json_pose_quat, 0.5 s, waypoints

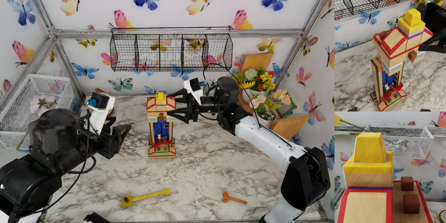R 330 50 372, -3 100 0, 100 3 5, 63. L 198 187 445, 79 -47 -39, -51 -86 2, 49. Camera -120 62 867, 65 0 -76, -1 -100 0
{"right": {"position": [0.330, 0.050, 0.372], "rotation": [0.494, -0.482, -0.518, -0.505], "gripper": 0.063}, "left": {"position": [0.198, 0.187, 0.445], "rotation": [0.152, 0.805, -0.214, 0.532], "gripper": 0.049}}

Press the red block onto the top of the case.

{"right": {"position": [0.348, 0.053, 0.346], "rotation": [0.512, -0.493, -0.507, -0.488], "gripper": 0.047}, "left": {"position": [0.204, 0.184, 0.436], "rotation": [0.141, 0.810, -0.217, 0.526]}}
